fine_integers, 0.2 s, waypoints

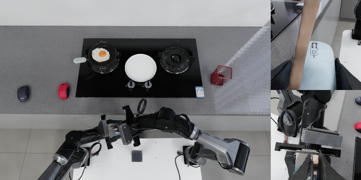R 97 78 209, -4 79 -62, 91 27 30, 5. L 117 74 79, 27 -89 -36, -96 -25 -11, 55. Camera -3 4 893, 36 0 -93, -1 -100 -1
9689,7775,20909,-13178,-20597,-9727,529,11728,7420,7919,16742,-13998,12489,5522

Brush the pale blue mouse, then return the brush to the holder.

8303,7261,21126,-12828,-20597,-9579,0,11733,7422,7911,16730,-14019,12517,1451
